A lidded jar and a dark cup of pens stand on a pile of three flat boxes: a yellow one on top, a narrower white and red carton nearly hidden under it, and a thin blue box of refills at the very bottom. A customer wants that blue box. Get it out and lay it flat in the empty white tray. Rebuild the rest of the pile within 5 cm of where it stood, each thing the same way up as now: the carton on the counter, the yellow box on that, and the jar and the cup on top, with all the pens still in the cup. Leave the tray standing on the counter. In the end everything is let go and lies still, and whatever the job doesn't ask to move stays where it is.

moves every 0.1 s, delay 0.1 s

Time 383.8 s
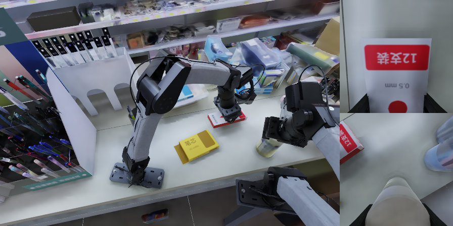C551 R580635328514591539593501464064 L554654364524597506525500403065

L513498513501502498490
L511500511501501497490
L510503511
L511503512501501497490
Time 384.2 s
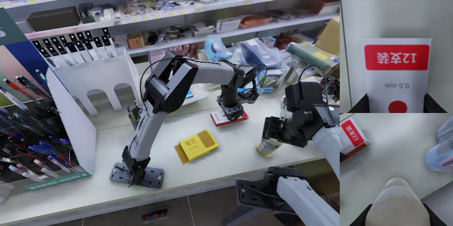C551 R580635328514591539593501464064 L555656366523597505523499403065

L511500512501501497490
L510495511501500496490
L509494509502500496490
L508495509502500496490
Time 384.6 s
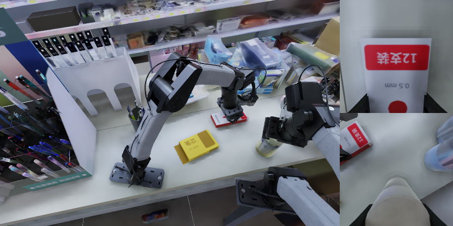C551 R580635328514591539593501464064 L556660367522597504523499403065

L507498508501500497490
L505501506
L504500506
L504498505
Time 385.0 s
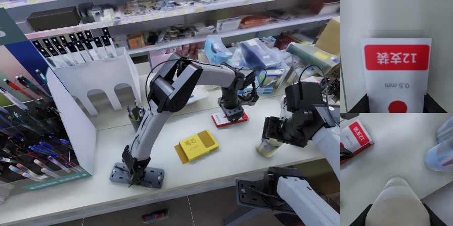C551 R580635328514591539593501464064 L558661367524597505522500402065

L503498505
L503498505
L503498505
L503498505
L503498505
L502498504
